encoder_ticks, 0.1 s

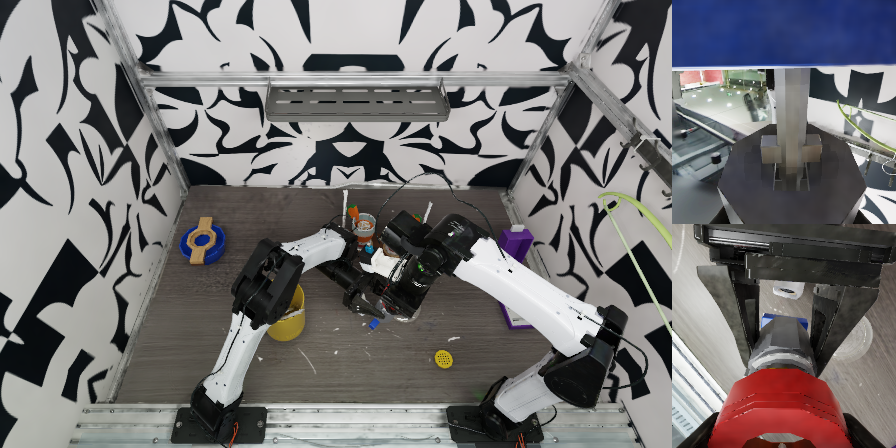R joints 46 88 92 -84 -2 -9, 198 -84 219, 11 16 -98, 83 -56 0, 64. L joints -39 131 99 -85 86 -61, 210 -68 158, -63 -77 -6, 77 -63 1, 48. Camera -151 59 883, 64 -1 -77, -1 -100 1
2576,3052,3100,1094,2024,1944,64,1608,3539,3175,1082,3027,1357,48

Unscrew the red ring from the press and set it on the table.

2580,3051,3099,1105,2024,1948,52,1608,3539,3175,1082,3027,1357,5
